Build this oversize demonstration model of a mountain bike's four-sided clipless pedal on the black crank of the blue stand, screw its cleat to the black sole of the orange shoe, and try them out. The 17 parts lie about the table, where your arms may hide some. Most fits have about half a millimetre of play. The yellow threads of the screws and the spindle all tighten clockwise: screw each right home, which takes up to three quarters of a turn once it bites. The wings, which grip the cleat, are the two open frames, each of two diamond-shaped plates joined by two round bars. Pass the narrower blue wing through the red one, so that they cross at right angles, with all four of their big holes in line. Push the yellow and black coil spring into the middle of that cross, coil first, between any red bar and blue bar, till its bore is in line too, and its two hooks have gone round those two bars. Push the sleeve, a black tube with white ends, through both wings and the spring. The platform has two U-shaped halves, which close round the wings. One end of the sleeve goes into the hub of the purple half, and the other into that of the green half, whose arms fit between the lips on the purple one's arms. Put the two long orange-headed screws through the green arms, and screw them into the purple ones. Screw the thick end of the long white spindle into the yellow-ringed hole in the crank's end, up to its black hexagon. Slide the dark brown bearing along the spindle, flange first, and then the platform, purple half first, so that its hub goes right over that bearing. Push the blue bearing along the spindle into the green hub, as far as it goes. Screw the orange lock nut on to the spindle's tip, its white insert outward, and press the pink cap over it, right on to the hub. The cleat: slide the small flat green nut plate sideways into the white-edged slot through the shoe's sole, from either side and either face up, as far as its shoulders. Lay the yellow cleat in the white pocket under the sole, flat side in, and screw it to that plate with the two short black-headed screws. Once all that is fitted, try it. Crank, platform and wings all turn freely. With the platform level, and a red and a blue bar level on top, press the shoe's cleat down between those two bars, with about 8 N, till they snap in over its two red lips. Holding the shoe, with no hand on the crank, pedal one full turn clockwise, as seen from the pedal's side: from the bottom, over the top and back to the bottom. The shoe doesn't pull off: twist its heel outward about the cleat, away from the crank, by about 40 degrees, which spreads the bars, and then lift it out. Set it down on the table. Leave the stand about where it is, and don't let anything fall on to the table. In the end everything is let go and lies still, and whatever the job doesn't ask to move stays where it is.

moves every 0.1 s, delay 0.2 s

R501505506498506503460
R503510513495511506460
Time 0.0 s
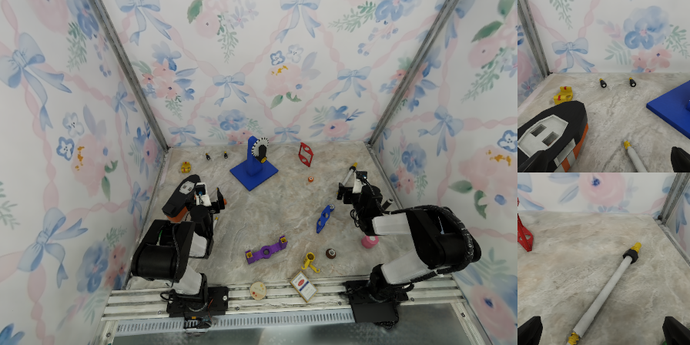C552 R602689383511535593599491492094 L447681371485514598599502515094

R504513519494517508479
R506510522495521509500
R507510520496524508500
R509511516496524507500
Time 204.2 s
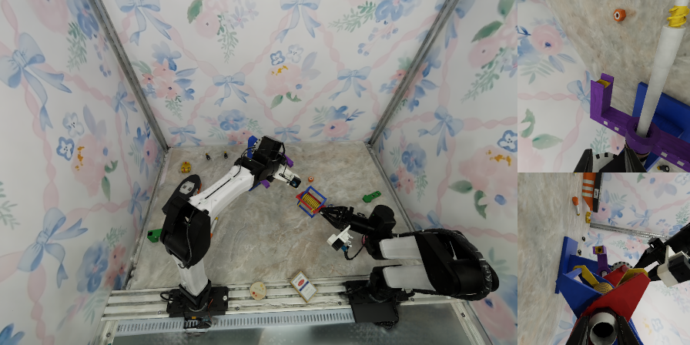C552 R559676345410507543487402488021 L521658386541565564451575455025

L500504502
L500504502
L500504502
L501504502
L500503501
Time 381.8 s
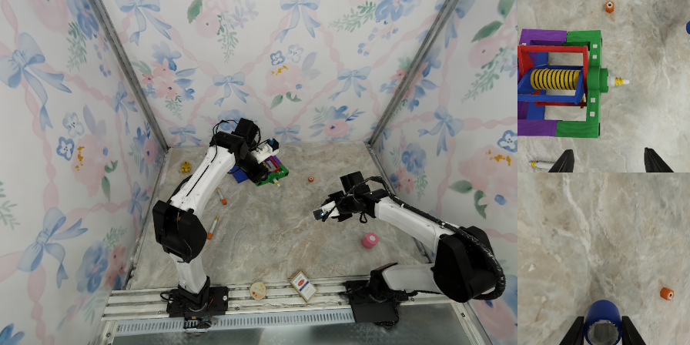C552 R567690355464585538467450580028 L503654370541587527555500417053

R475475525532491503490
R469476533533492504490
R465474538534492505490
R462473538535493506490
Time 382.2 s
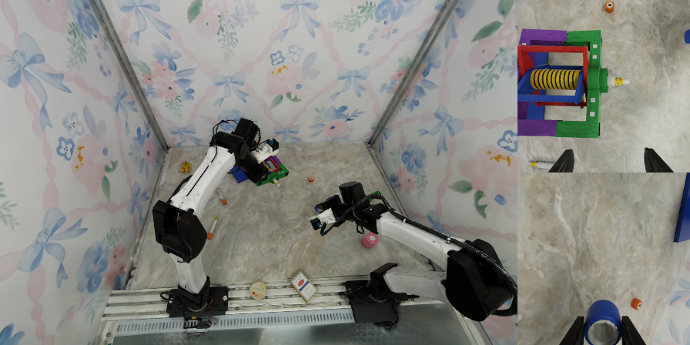C552 R561689355456575550460434563028 L503654370541587527555500417053

R461471536535494508490
R461466531536494509490
R461461527537495511490
R463456520537495513490
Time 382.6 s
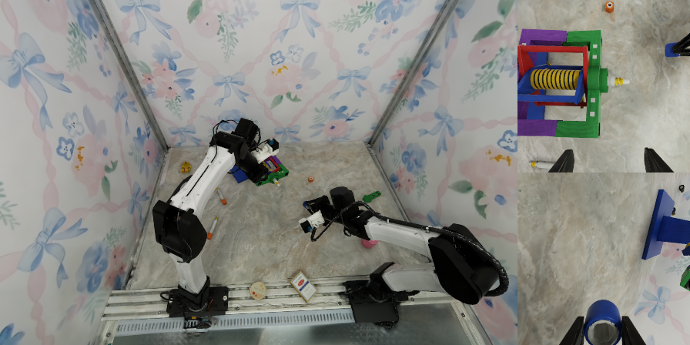C552 R549691360447561559457421543028 L503654370541587527555500417053

R465453515537496514490
R469449510536496516490
R473448507533497516490
R480449506529499515490
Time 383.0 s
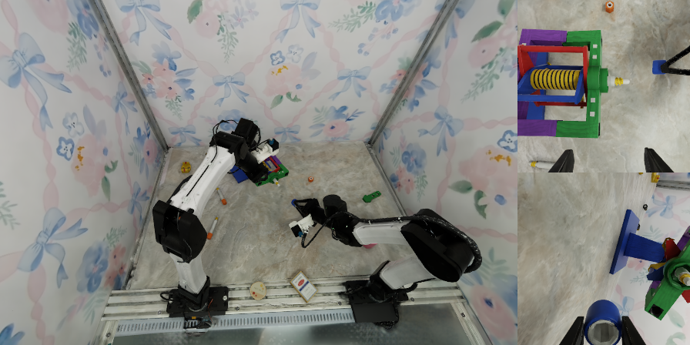C552 R538690361437542565460410519028 L503654370541587527555500417053

R484450508526500514490
R487455510522501513490
R489461511519502511490
R492466510516502510490
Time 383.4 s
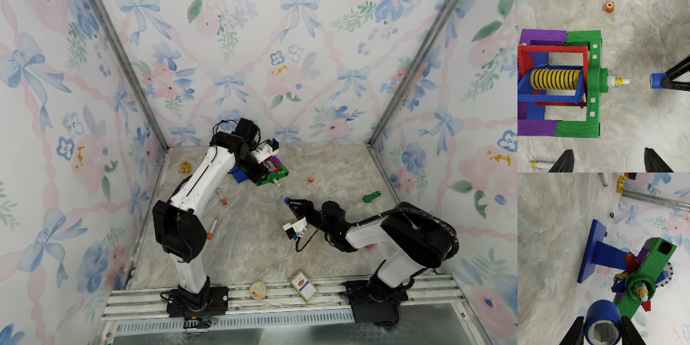C552 R531684360429523567468405500028 L503654370541587527555500417053

R493467512514503509490
R495467515512503508490
R494468517511503507490
R495470518510503506490
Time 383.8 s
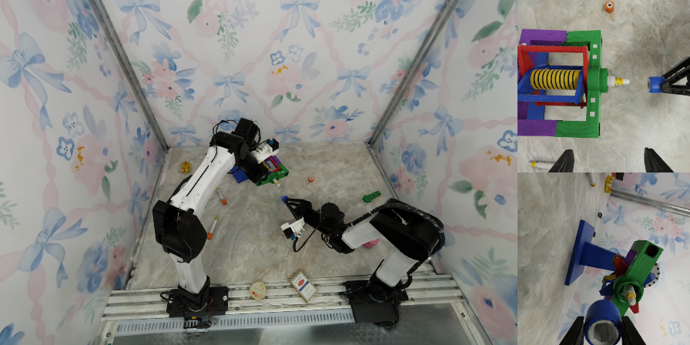C552 R529683360428517567472404494028 L503654370541587527555500417053

R496475516509503506490
R498477512508503505490
R499478510508503505490
R500477509508503505490
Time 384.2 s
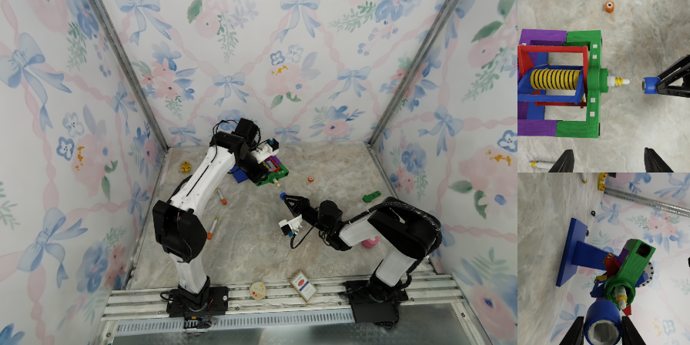C552 R527681362428514568474404491028 L503654370541587527555500417053

R500477509508503505490
R500477509508503505490
R500478509507503505490
R501484507505503504490
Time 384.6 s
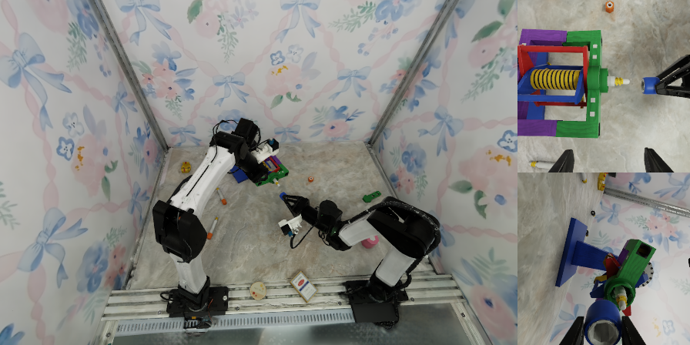C552 R526680363428513568474404490028 L503654370541587527555500417053

R502491504503502502490
R502497502
R502500501
hold
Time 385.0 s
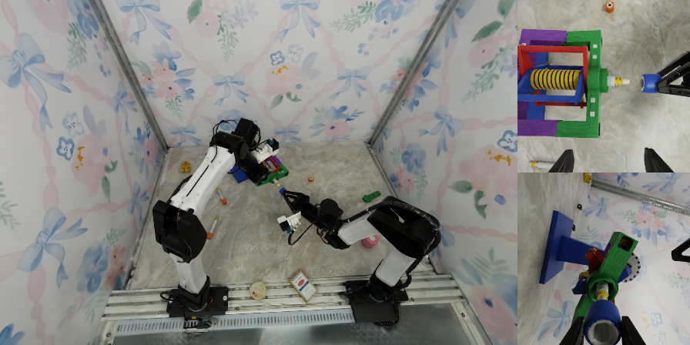C552 R526675364428506569478404486028 L503654370541587527555500417054

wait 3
R499501502499499499490
R498501505497498499490
R497501507496497498490
R495501506495496497490
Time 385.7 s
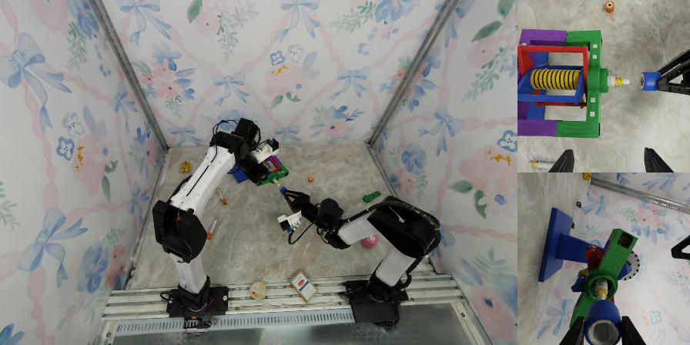C552 R527675365429506570478404485028 L503654370541587527555500417054

R495503501496496497490
R495502498497496498490
R496500496498497499490
R497498497499497500490
